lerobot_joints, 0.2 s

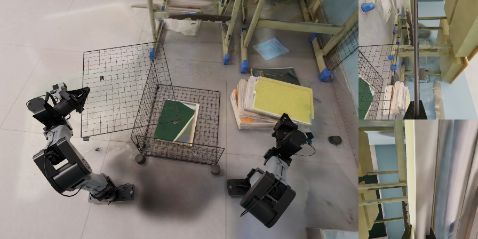R joints -43 53 10 34 -22 87, 268 -473 181, 92 -35 -15, -14 6 -99, 14. L joints 36 87 48 40 76 -90, 379 377 284, 75 -66 0, 1 1 100, 3. Camera -128 19 960, 46 -3 -89, -5 -100 0
{"right_j1.pos": -43.0, "right_j2.pos": 53.1, "right_j3.pos": 9.6, "right_j4.pos": 34.2, "right_j5.pos": -21.9, "right_j6.pos": 86.8, "right_grip.pos": 16, "left_j1.pos": 35.5, "left_j2.pos": 87.4, "left_j3.pos": 47.5, "left_j4.pos": 39.9, "left_j5.pos": 76.4, "left_j6.pos": -90.5, "left_grip.pos": 4}

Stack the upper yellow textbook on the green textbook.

{"right_j1.pos": -41.7, "right_j2.pos": 52.0, "right_j3.pos": 12.2, "right_j4.pos": 30.2, "right_j5.pos": -20.7, "right_j6.pos": 87.0, "right_grip.pos": 0, "left_j1.pos": 35.5, "left_j2.pos": 87.4, "left_j3.pos": 47.5, "left_j4.pos": 39.9, "left_j5.pos": 76.4, "left_j6.pos": -90.5, "left_grip.pos": 0}
